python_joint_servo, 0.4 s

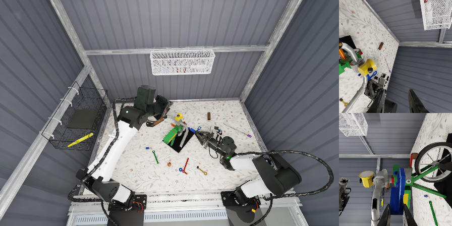R joints 23 86 18 67 -25 89, 318 -93 173, 67 74 -1, 0 -1 -100, 17. L joints -28 87 103 -47 15 -74, 353 65 385, 61 -61 -50, 25 -45 86, 34. Camera -118 74 898, 64 -1 -77, -3 -100 -1
right.servo_j([0.402, 1.501, 0.318, 1.161, -0.434, 1.559])
right.gripper.move(0.017)
left.servo_j([-0.495, 1.514, 1.794, -0.826, 0.255, -1.283])
left.gripper.move(0.034)

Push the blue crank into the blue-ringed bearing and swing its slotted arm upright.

right.servo_j([0.414, 1.529, 0.364, 1.149, -0.431, 1.555])
right.gripper.move(0.000)
